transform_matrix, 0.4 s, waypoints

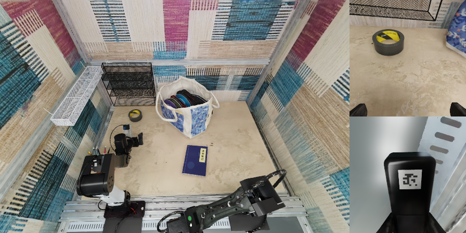R -72 -17 12, 1 -1 -100, 96 27 1, 36. L 398 306 89, 91 -11 -39, -7 -99 12, 97. Camera -134 53 879, 65 -1 -76, -2 -100 0
right matrix: -0.272 0.962 0.011 -0.072 0.962 0.272 -0.014 -0.017 -0.017 0.006 -1.000 0.012; gripper: 0.036
left matrix: 0.403 -0.069 0.913 0.398 0.081 -0.991 -0.110 0.306 0.912 0.118 -0.393 0.089; gripper: 0.097

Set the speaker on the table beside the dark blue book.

right matrix: -0.348 0.937 0.023 -0.067 0.935 0.349 -0.059 -0.030 -0.063 0.001 -0.998 0.025; gripper: 0.029
left matrix: 0.402 -0.069 0.913 0.398 0.081 -0.991 -0.110 0.306 0.912 0.118 -0.393 0.089
